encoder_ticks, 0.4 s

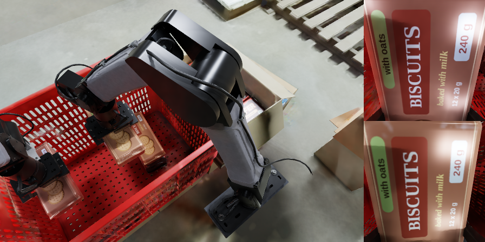R joints 27 117 74 -37 5 27, 362 -30 311, 18 0 -98, -2 -100 -1, 77. L joints -3 116 62 -29 -1 -6, 355 187 272, 12 1 -99, 5 -100 -1, 76. Camera -6 2 911, 40 -30 -87, -60 -80 0
2353,3376,2892,1627,2107,2357,77,2013,3364,2753,1719,2041,1979,76

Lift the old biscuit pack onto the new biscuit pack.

2402,3483,2911,1709,2126,2401,72,2085,3255,2818,1565,2057,2063,72
